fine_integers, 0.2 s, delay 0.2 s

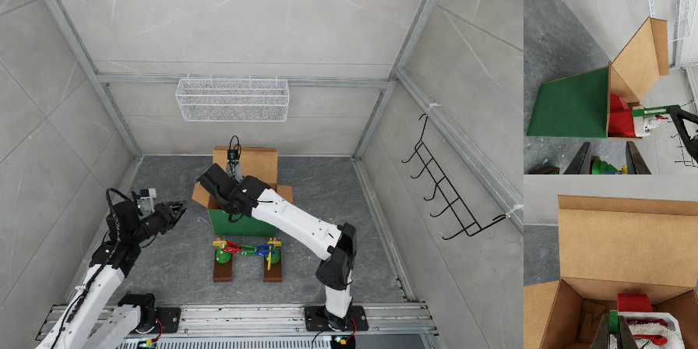R 341 24 293, 81 3 -58, 3 -100 -1, 6. L 284 196 233, 75 -60 -29, 0 -43 90, 32. Camera -124 -42 876, 65 -2 -76, -1 -100 2
34068,2404,29259,-27771,-298,-14249,588,28351,19566,23279,18806,5272,8433,3228

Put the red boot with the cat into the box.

34519,4054,24079,-27730,-121,-14578,0,28359,19571,23293,18803,5274,8437,3192
